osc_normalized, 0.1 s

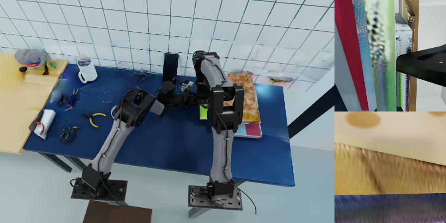R 428 -196 86, 0 -25 -97, -100 0 0, 92. L 429 -180 66, 2 -100 -2, -2 -2 100, 13. Camera -145 -27 862, 53 1 -85, 6 -100 3

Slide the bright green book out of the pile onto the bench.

[0.000, 0.019, 0.012, 0.008, -0.003, 0.006, -1.00, -0.006, -0.015, 0.001, 0.000, -0.005, -0.001, 1.00]
